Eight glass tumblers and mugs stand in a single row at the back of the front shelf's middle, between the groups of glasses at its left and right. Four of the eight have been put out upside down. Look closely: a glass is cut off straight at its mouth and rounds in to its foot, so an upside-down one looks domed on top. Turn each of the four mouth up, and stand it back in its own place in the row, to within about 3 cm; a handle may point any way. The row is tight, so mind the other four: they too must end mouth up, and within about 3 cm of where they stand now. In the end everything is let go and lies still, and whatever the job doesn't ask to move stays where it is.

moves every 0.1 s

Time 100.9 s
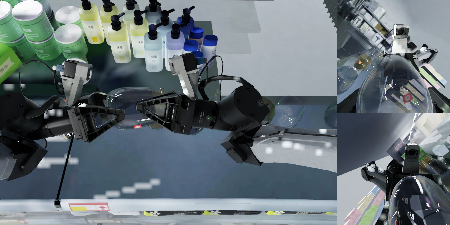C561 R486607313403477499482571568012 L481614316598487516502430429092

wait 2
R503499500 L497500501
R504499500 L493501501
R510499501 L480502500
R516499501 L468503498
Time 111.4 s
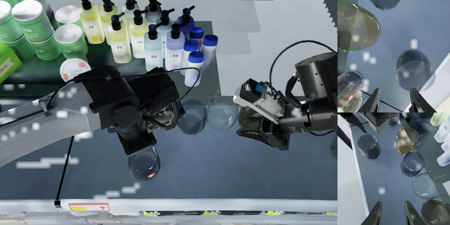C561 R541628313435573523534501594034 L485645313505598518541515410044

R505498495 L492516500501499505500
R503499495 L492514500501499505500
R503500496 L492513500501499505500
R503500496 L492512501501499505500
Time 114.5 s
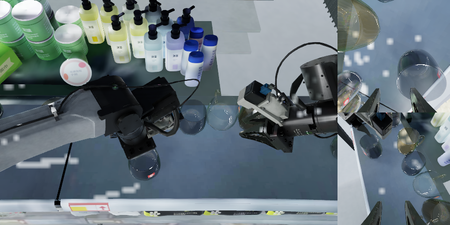C561 R542628312434572522533501594034 L484652314502598520542518411044

L500534499
L498535498
L497526498
L497517498
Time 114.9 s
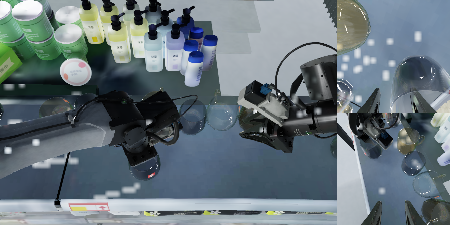C561 R542628312434572522533501594034 L484663313501598519542517411044

L499508499
L500503500
L500501500500500500460
L499501500500500500460
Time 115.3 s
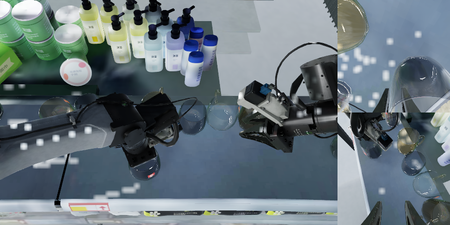C561 R542628312434572522533501594034 L483664313500598520542518411013

L499501500500500500482
L500501499499500500493
L500501499499500500493
L500501499499500500493
L500497499
L500492499
L500475499
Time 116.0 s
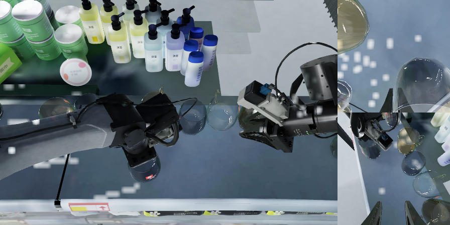C561 R542628312434572522533501594034 L482664313498598519541518411008

L502457500
L507439505502500495493
L511428509504500492493
L497438511504500492493
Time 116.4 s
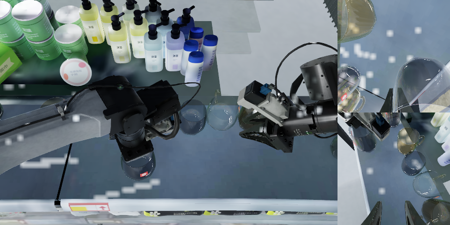C561 R542628312434572522533501594034 L481652312494599516541517410008

L485449514503500493493
L474459520503501494493
L470458528503501493493
L475459536504502491493
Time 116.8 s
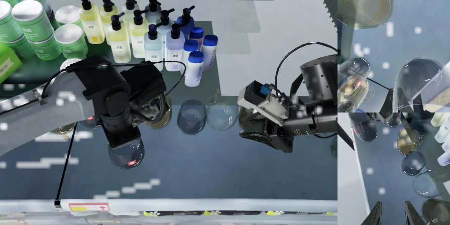C561 R542628312434572522533501594034 L472645318493598516543517411008

L479464538503503493493
L490469541503504493493
L500474544503505493493
L505485545502505495493
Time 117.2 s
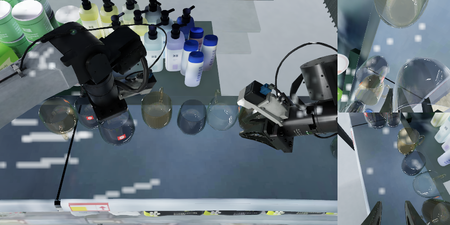C561 R542628312434572522533501594034 L467639329496598518544518412008

L504490544501504496493
L504489542501504496493
L504486540502504495493
L504492530503503494493
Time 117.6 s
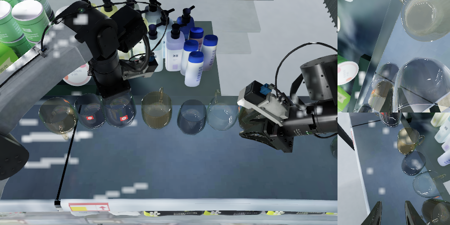C561 R542628312434572522533501594034 L467641344495598516543517411008

L503500521503503494493
L502509510502503495493
L499520503500503497493
L496521497499502497493
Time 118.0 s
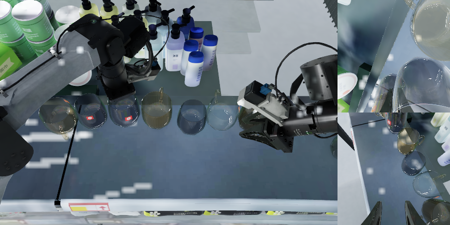C561 R542628312434572522533501594034 L469651348495598517542517411008

L496508498501502495493
L497488500503501494493
L498483502504501493493
L500484503505501493493
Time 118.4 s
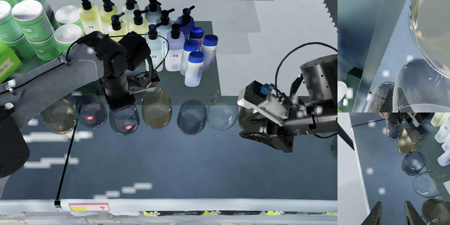C561 R542628312434572522533501594034 L468662347494599515541516410008

L499487503504501493493
L498486502503501494493
L499484503503501494493
L499487503503501495493
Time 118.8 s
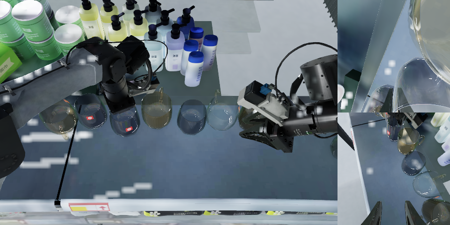C561 R542628312434572522533501594034 L468664347495599516541517411008

L499489503502501495493
L498492502501501496493
L498495502501501496493
L498496502501501496493
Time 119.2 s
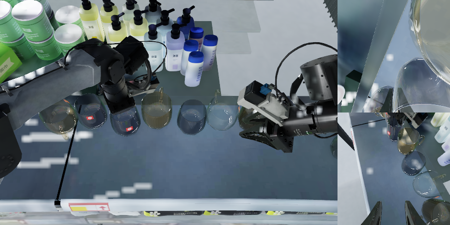C561 R542628312434572522533501594034 L468664347497598518542518411008

L498496501500501497493
L497497501
L498497501
L498497501
L498497501
L497497501
L497497501
L498497501
L498497501
L497497501
L498497501
L497497501
L498497501
L498497501
L498497501
L497497501
L498497501
L498497501
L498497501
L498497501
L497497501
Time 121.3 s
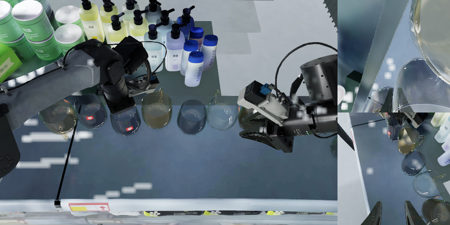C561 R542628312434572522533501594034 L468664347497598519542518411008

L498497501499501498527
L498497500499501498527
L498497501500501498518
L498496502
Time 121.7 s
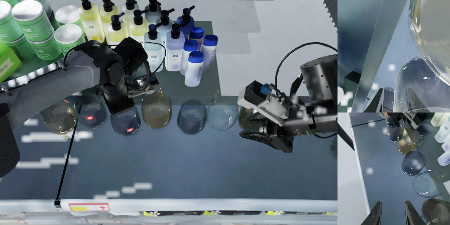C561 R542628312434572522533501594034 L468665347498598518542517411034

L498494502
L499492502
L499488502501501497500
L499483503502501496500
L499466503506501494500
L500448503509501491500
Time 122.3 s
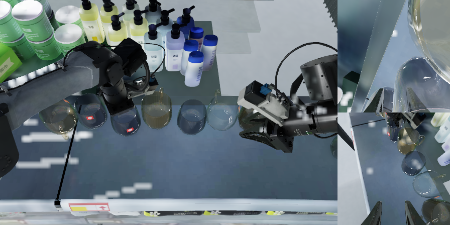C561 R542628312434572522533501594034 L468665347498598518541517411034

L500430502512501488500
L499420502514501487500
L494428493511501490540
L489440486507501493540
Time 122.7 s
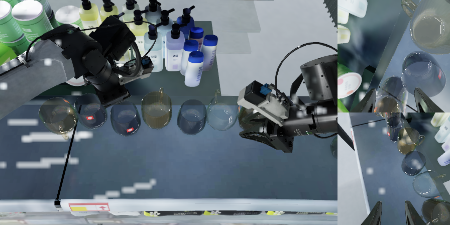C561 R542628312434572522533501594034 L468646347507595530543524413055

L488456484504501496537
L489467485502501497519
L493478490502501498509
L496484494
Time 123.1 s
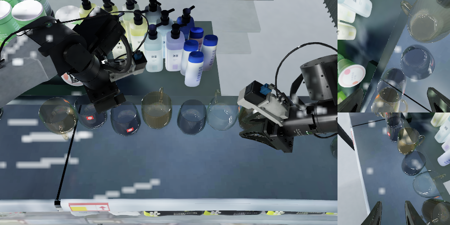C561 R542628312434572522533501594034 L465638343509594532544525414091

L497486496
L497486497
L497486497
L497486497
L497486497
L497485497502500497500
L497485497502500497500
L497484498502500497500
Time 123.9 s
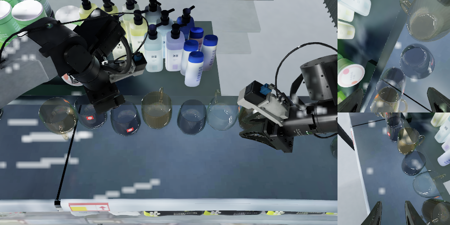C561 R542628312434572522533501594034 L465638343508595531544525413091

L498484498502501497500
L498483497502501497500
L499483497502501497500
L499484497502501497500
L499483497502501497500
L498484498502501497500
L498484498502501497500
L499483497502501497500
L499483497502501497500
L499483497502501497500
L499483497502501497500
L499483498502501497500
L500484499503501497500
L501487500503501497500
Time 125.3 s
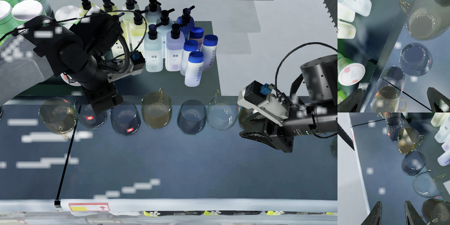C561 R542628312434572522533501594034 L464636342509594532544525413091

L501491500
L501493501
L501494501
L501495501
L501495501
L501495501
L501495501
L501495501
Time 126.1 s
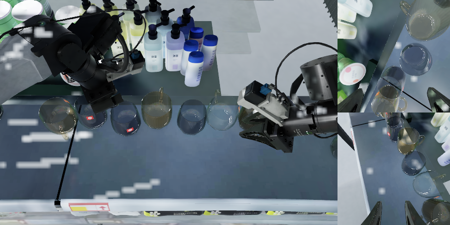C561 R542628312434572522533501594034 L464636342510594532544525414091

L501495500
L500495500
L500497500
hold
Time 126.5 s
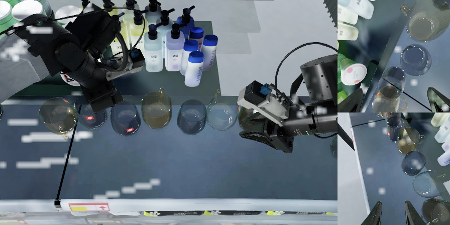C561 R542628312434572522533501594034 L464634342511594533544525414091

hold
hold
hold
hold
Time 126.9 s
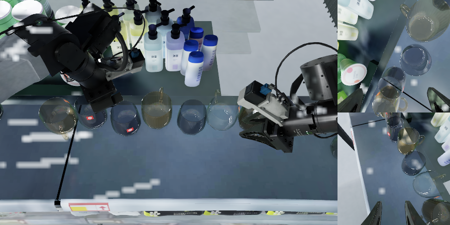C561 R542628312434572522533501594034 L464634342511594533544525414091

done
